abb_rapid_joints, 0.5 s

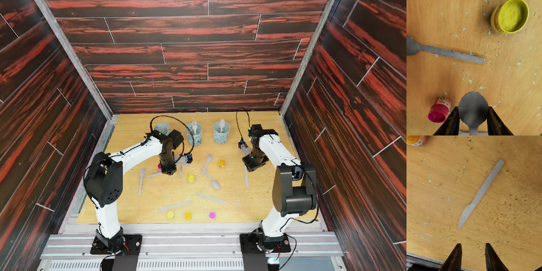R joints 3 97 73 -66 -1 -26, 299 -288 98, -1 0 -100, 48 -88 -1, 28. L joints -33 112 87 -65 0 45, 306 106 71, -1 1 -100, -98 -21 1, 31. Camera -114 -63 881, 62 1 -78, -1 -100 -1
T_ROB_R: MoveAbsJ [2.5,96.8,73.0,-66.4,-0.5,-25.5], vmax, fine, tool0;
T_ROB_R: g_MoveTo 28.1;
T_ROB_L: MoveAbsJ [-33.0,112.0,86.7,-64.8,-0.1,44.8], vmax, fine, tool0;
T_ROB_L: g_MoveTo 31.4;

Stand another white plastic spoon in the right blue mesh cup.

T_ROB_R: g_MoveTo 28.3;
T_ROB_L: MoveAbsJ [-32.2,113.7,105.1,-68.9,6.8,38.9], vmax, fine, tool0;
T_ROB_L: g_MoveTo 27.1;
